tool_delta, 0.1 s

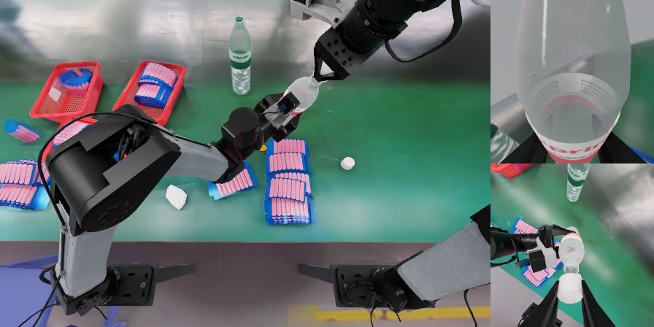R 141 269 302, -13 94 32, 73 -12 67, 30. L 116 422 356, 71 0 70, 66 34 -67, 57. Camera 553, -1 91 41, 100 1 0

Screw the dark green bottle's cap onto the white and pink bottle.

R501500521500503496470 L499500500500499500496
